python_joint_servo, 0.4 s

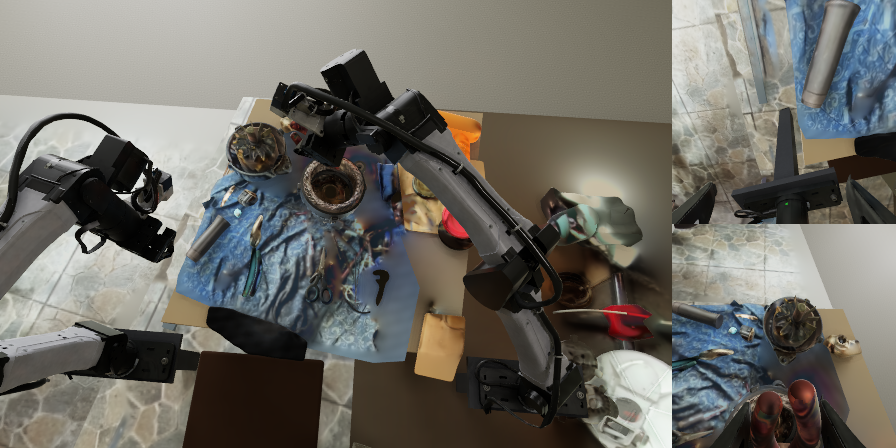R joints 46 138 150 -61 -15 -26, 387 62 236, 26 65 -71, 96 -25 12, 46. L joints -15 77 64 -77 0 5, 204 346 138, 0 1 -100, -34 -94 -1, 91. Camera -4 -24 858, 35 3 -94, 8 -100 0
right.servo_j([0.804, 2.405, 2.623, -1.057, -0.256, -0.458])
right.gripper.move(0.046)
left.servo_j([-0.265, 1.351, 1.112, -1.346, 0.002, 0.081])
left.gripper.move(0.091)

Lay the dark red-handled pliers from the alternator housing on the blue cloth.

right.servo_j([0.809, 2.416, 2.642, -1.057, -0.267, -0.448])
right.gripper.move(0.001)
left.gripper.move(0.092)
